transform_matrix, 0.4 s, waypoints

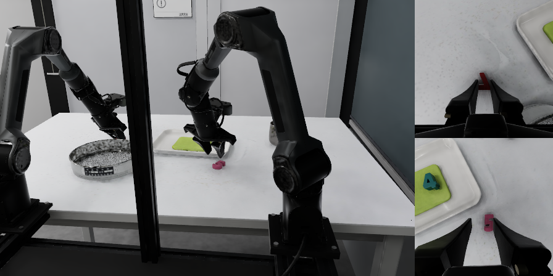R 326 -104 46, 37 -19 -91, -48 -88 -1, 39. L 475 247 20, 43 -26 -87, -52 -85 0, 25. Camera -580 -208 442, 92 13 -36, 13 -99 -1
right matrix: 0.797 -0.480 0.367 0.326 -0.442 -0.877 -0.189 -0.104 0.413 -0.011 -0.911 0.046; gripper: 0.039
left matrix: 0.739 -0.521 0.426 0.475 -0.451 -0.853 -0.262 0.247 0.500 0.002 -0.866 0.020; gripper: 0.025

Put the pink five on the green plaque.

right matrix: 0.782 -0.509 0.360 0.315 -0.463 -0.861 -0.211 -0.114 0.418 -0.002 -0.909 0.045; gripper: 0.040
left gripper: 0.000
